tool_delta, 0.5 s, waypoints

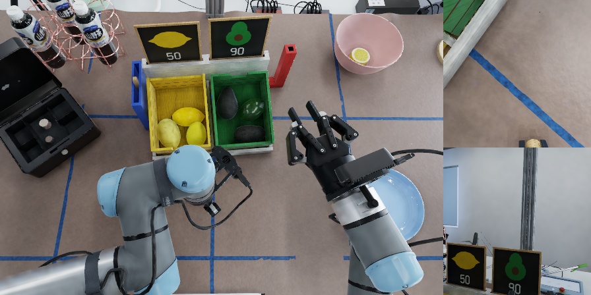R 163 494 245, -37 5 93, 93 0 37, 36. L -42 757 120, 1 100 0, 65 -1 -76, 19. Camera 786, 2 95 33, 100 -2 0

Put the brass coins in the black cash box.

R500500500500500500501 L445382435502500500481
